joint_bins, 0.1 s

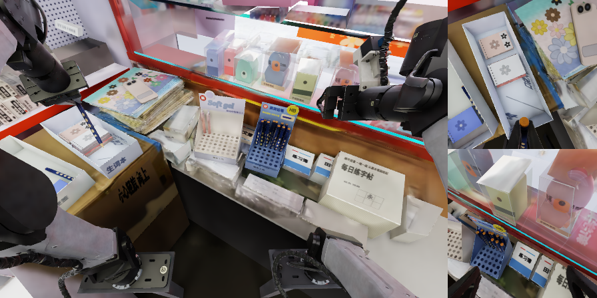R joints -18 53 65 -49 -14 -11, 277 -276 196, 82 0 -58, 0 -100 0, 93. L joints 20 84 95 -70 -4 -13, 322 358 177, 46 24 -85, 54 -84 6, 9. Camera -82 2 454, 65 -2 -76, -2 -100 1

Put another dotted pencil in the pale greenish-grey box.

128 128 128 128 128 128 255 140 137 138 121 128 128 4
